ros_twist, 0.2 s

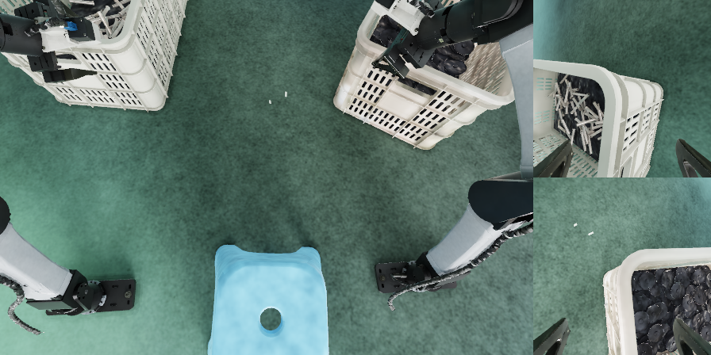R 463 -291 306, 51 26 -82, 76 -58 29, 93. L 486 326 291, 51 -40 -76, -85 -6 -53, 93. Camera 56 -1 732, 30 -5 -95, -6 -100 3

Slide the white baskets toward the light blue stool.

right_twist: {linear: {x: 0.017, y: 0.027, z: -0.032}, angular: {x: -0.05, y: 0.03, z: 0.11}}
right_gripper: {position: 0.093}
left_twist: {linear: {x: 0.018, y: -0.022, z: -0.031}, angular: {x: 0.04, y: -0.04, z: -0.20}}
left_gripper: {position: 0.093}
